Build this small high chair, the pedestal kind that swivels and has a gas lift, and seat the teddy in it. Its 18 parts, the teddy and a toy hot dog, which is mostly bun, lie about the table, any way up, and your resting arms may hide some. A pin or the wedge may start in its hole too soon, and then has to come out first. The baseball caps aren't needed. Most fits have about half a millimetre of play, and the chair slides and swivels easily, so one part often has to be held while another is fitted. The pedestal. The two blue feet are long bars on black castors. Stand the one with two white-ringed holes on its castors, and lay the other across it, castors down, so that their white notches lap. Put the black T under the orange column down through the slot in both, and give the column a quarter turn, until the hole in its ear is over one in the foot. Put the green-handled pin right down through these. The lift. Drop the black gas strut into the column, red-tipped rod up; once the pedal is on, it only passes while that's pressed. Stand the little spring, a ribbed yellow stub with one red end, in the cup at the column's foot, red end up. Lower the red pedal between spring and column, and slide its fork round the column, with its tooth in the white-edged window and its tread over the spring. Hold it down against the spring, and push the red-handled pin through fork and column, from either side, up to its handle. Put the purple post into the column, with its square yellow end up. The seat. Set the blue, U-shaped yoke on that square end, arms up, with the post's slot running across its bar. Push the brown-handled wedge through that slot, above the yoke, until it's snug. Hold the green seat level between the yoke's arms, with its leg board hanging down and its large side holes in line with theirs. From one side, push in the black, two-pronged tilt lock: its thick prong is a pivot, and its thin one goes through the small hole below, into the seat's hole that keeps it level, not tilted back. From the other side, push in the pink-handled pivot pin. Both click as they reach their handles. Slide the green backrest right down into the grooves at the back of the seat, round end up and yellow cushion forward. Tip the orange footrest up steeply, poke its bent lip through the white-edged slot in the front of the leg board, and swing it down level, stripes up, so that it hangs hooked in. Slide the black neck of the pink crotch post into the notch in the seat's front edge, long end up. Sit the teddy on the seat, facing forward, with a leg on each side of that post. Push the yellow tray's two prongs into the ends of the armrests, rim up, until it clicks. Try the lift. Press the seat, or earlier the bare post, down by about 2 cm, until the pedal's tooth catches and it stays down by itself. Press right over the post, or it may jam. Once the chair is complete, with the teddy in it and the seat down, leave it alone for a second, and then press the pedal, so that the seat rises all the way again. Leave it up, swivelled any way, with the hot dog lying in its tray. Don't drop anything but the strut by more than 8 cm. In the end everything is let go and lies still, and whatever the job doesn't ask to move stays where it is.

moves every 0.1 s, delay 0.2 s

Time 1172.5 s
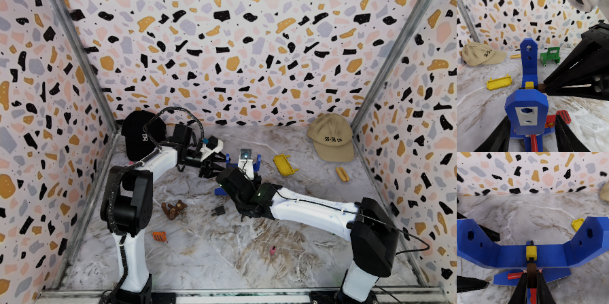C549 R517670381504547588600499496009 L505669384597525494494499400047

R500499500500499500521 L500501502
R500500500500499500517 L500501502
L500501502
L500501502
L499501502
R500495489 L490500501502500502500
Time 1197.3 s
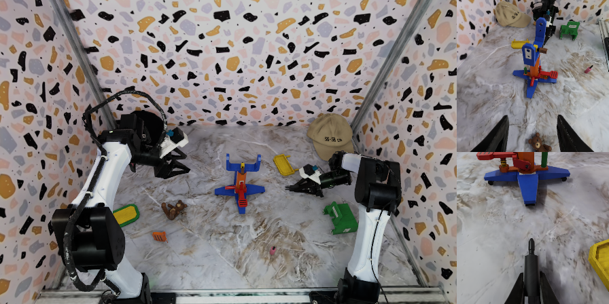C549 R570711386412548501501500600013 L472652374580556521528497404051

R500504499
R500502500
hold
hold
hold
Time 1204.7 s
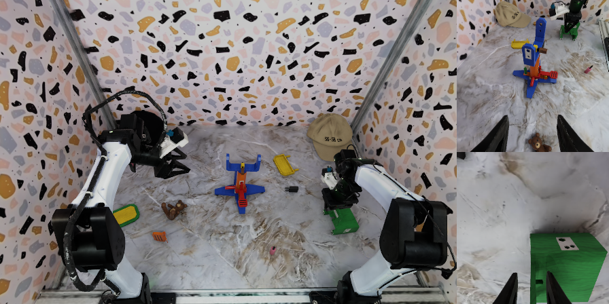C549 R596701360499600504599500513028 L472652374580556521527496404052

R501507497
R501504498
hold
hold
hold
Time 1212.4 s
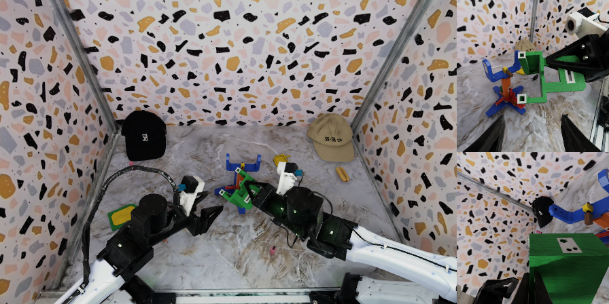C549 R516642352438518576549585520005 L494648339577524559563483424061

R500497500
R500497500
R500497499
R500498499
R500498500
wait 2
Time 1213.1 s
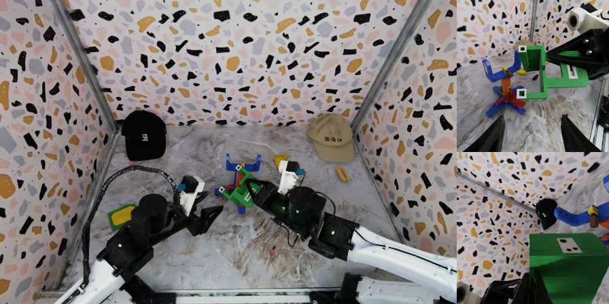C549 R516640352438516576547586521005 L494648339577524559563483424061

R500502500
R500503500
R500503500
R500503500
R500502500
hold
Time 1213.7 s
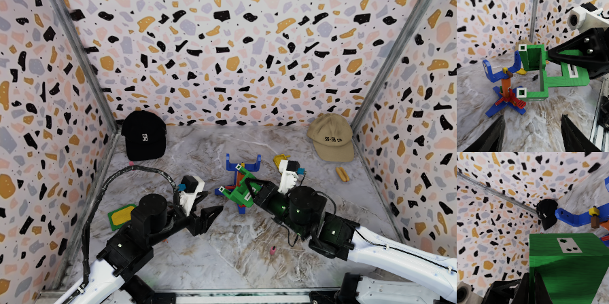C549 R516640352438516576547586521005 L494648339577524559563483424061

hold
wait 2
L507502507
L513504513500498500500
L513503512
L513499511
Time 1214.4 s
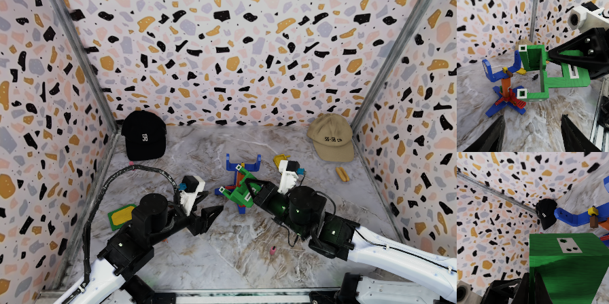C549 R516640352438517576548585521005 L496650340577526558563482425061

L511494510503498497500
L511493510503499497500
L511494509502499498500
L508493507503499498500
L507492505503500497500
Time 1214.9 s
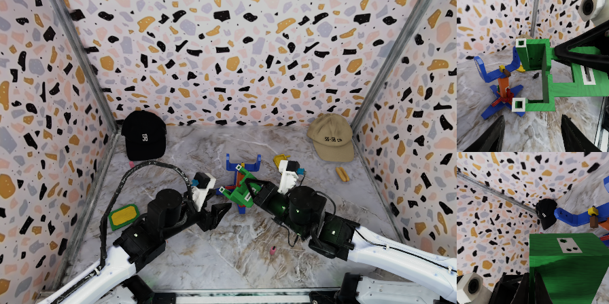C549 R516640352438517576548585521005 L501653344576529558564482426061

L507494505503500497500
L507494505503501497500
L508495505503501498500
L507494503503501498500
L505493501503501498500
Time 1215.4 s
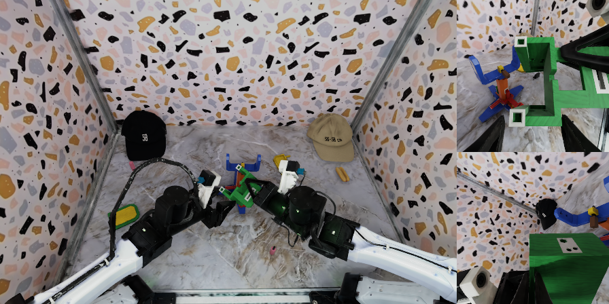C549 R516640352438517576548585521005 L503655346575530558565481426061

L503491500503500498500
L502491500503500498500
L501492500503500498500
L501494501502500498500
L501495500
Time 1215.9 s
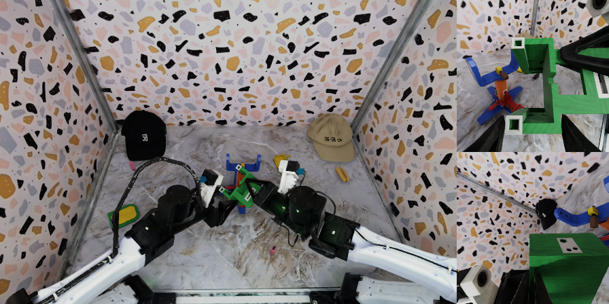C549 R516640352438517576548585521005 L504654347576529558564482426061

L501496500
L500498500
hold
hold
hold
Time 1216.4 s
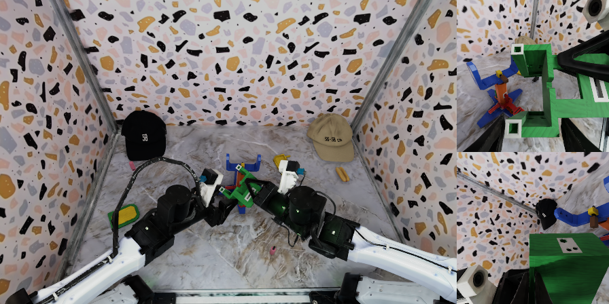C549 R516640352438517576548585521005 L505653347576527559564482425061

hold
L499499499501500500500
L498498498
L499498499
hold
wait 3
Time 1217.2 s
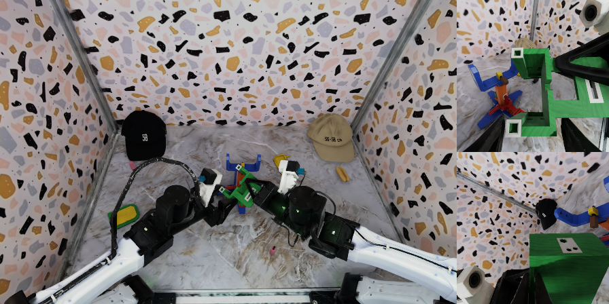C549 R516640352438517576548585521005 L504652346576526559564482425061

L500502500
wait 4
L500502499
hold
hold
L500502500500500500472
L499502500500500500472
L500502500500500500485
L500502500500501500488
L500502500500500500488
L500502500500500500488
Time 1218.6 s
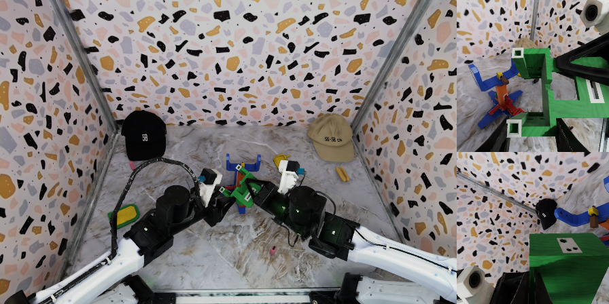C549 R516640352438517576548585521005 L504652346576526559564482425046

L500502500
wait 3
R500500500500500500521
R500500500500500500521
R500500500500500500515
L500497500
L500496500
L500496500
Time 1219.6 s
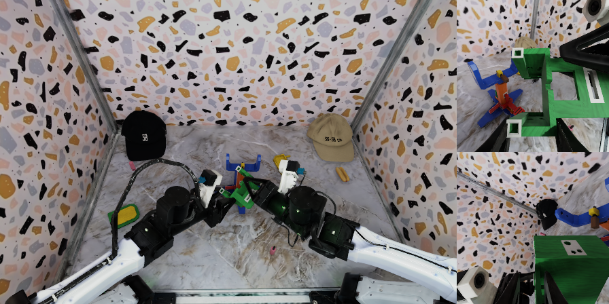C549 R516640352437516576548585521024 L504653346576527559564482425046

R507500492 L500496500
R515498484499501500500 L500496500
R522498477 L500496500
R526502475498502499500 L500497500
R524506469498502495500
R521510464497502490500 L499501502
R517512468496502489500 L498502502
R516512477499502483500 L498502502
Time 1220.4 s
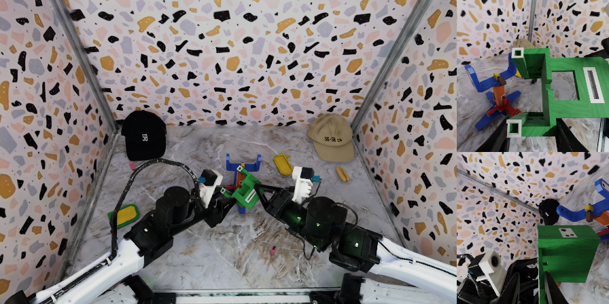C549 R523636340437515576548585522025 L505652345578525558562482424046

R517511487503502478500
R518514495506501473500 L501497500
R518517500507500470500 L502495500
R517518504508498468513 L502494500
R514518505509497468513 L502494500
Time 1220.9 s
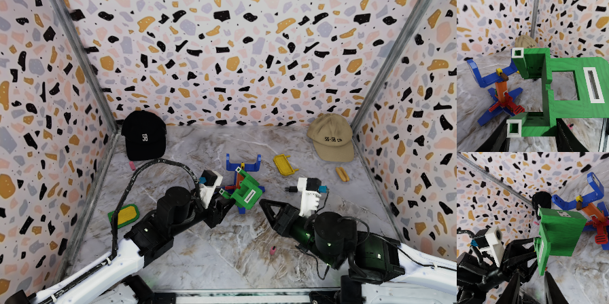C549 R525637333438526574562574526025 L504654346576528559564482426046

R512520507508495467507 L501494500
R510520508508494467500 L501494500
R509521509506493467500 L501495500
R508520508506491468500 L501495500
R508520508505490468500 L501497500
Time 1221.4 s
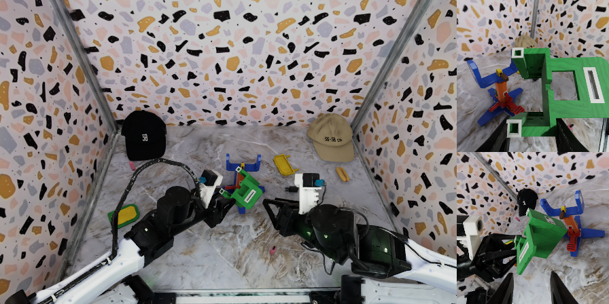C549 R528639335445537575580547536037 L504653346576528559564482425046

R509519508504489469500 L500498500
R508519509503487469500
R508521510502487469500
R508522511501485470500
R508523510500484470500
